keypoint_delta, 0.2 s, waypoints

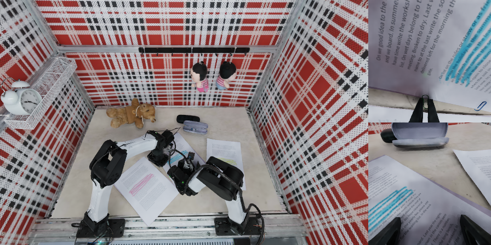R 49 886 431, 22 42 88, 97 1 -24, 79. L -128 885 412, -3 100 -5, 84 0 -54, 7. Camera 899, 1 78 63, 100 -1 0

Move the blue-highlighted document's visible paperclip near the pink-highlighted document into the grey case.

R500506497499516491492514498 L494487490489500498497499493
